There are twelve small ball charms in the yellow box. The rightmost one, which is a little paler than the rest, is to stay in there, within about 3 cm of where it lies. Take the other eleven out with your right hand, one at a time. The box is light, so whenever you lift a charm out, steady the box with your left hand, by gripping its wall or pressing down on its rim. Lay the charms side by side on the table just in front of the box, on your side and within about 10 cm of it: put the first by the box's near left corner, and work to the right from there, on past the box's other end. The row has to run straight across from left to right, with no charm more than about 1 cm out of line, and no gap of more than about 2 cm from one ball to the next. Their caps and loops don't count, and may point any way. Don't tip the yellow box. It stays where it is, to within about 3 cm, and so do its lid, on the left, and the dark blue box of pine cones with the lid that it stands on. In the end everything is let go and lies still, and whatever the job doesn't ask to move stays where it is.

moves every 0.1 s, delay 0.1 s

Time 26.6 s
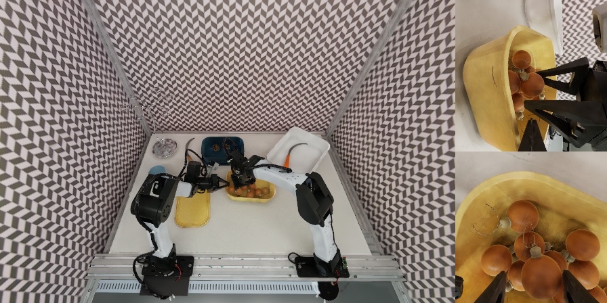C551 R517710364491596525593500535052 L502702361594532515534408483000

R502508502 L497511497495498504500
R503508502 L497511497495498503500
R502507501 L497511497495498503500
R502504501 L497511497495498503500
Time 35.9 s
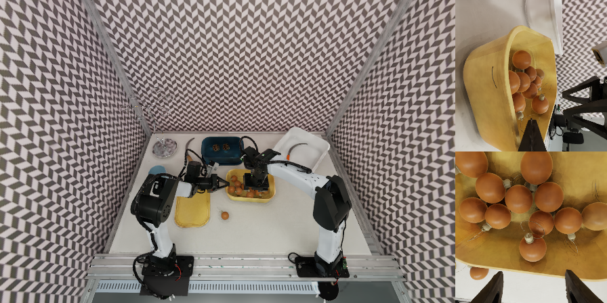C551 R529700350490599501599510501057 L502702361594532515534407484000

R496494496498499502500 L497511497496498504500
R496493496498499503500 L497511497495499504500
R496494496498499503500 L497511497496499503500
R496494496498499503500 L498511497496498503500
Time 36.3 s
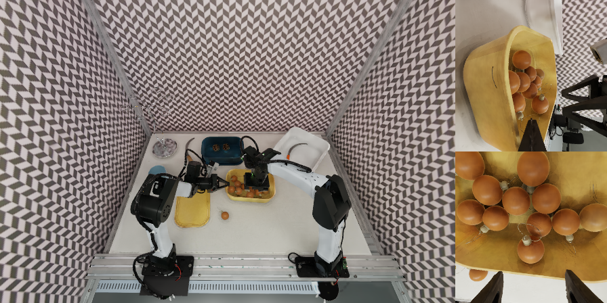C551 R530700350490599501599510501057 L502702361594532515534407484000

R496494496 L498511497496498504500
R498495498 L497511497495498504500
R499496499 L497511497495498504500
R500497499 L497511497495499504500
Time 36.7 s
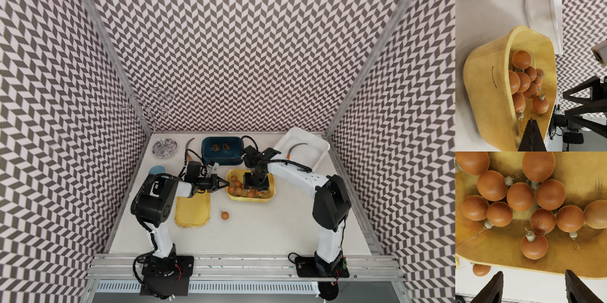C551 R529699349488599499599512501057 L502702361594532515534407484000

R500498500 L497511497495499503500
L498510497496499503500
L498510497496499503500
L497511497496498503500
L497511497496498503500
R499509501500501500496 L497511497495499504500
R499518501 L497511497495499504500
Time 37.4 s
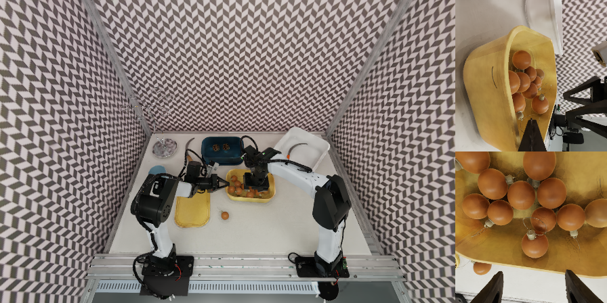C551 R529699349488599498599513502057 L502702361594532515534407483000

R499519501 L497511497495499504500
R499524500 L497511497496498503500
R498524501 L498510497496498503500
R498526501 L497510497496499503500
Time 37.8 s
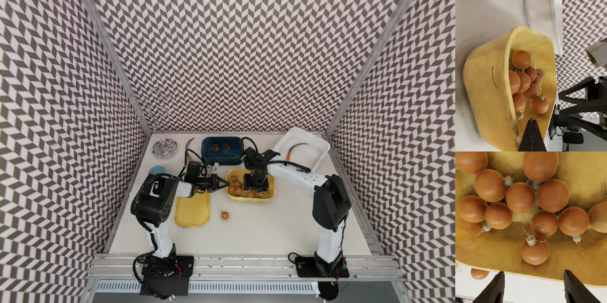C551 R528702349487599499599513502054 L502702361594532515534407484000

R499526501 L497511497495499504500
R499522501 L497511497495499504500
R499521500 L498511497496498503500
R499521499 L498511497496498503500
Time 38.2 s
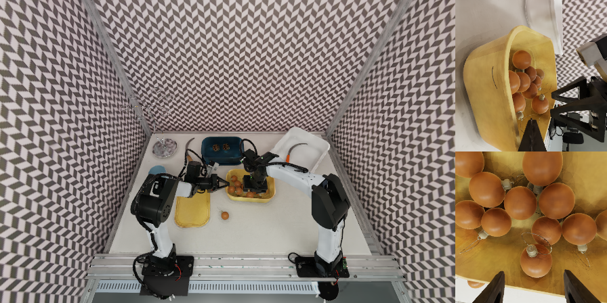C551 R528706350486599500599514502054 L502702361594532515534407484000

R500523498 L497511497496499503500
R501524498498501498500 L497511497495499504500
R500523498498501498500 L497511497495499504500
R500520498 L498511497495499504500
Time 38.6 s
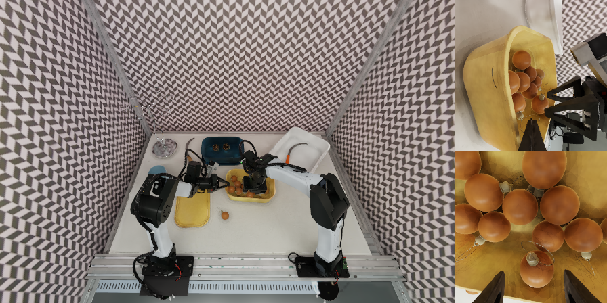C551 R528708350486599500599514502054 L502702361594532516534407484000

R500517498 L498510497496499503500
R501515497498501498500 L497510497496498503500
R502514496498501498500 L497510497496499504500
R502514496498501497500 L497511497495499504500
